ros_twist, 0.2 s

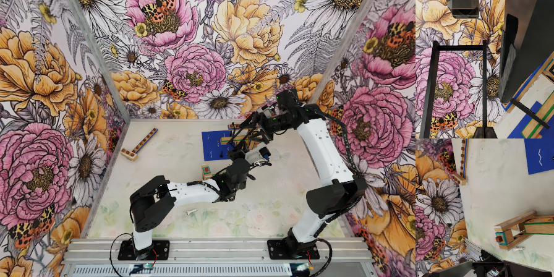R 361 -112 326, 23 75 -62, -12 -61 -79, 76. L 338 -98 285, 98 -22 3, -11 -62 -78, 3. Camera -124 54 866, 64 -1 -77, -1 -100 1

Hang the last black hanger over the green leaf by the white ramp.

right_twist: {linear: {x: -0.007, y: 0.000, z: 0.010}, angular: {x: 0.00, y: -0.03, z: 0.00}}
right_gripper: {position: 0.036}
left_twist: {linear: {x: 0.000, y: 0.000, z: 0.000}, angular: {x: 0.00, y: 0.00, z: 0.00}}
left_gripper: {position: 0.000}
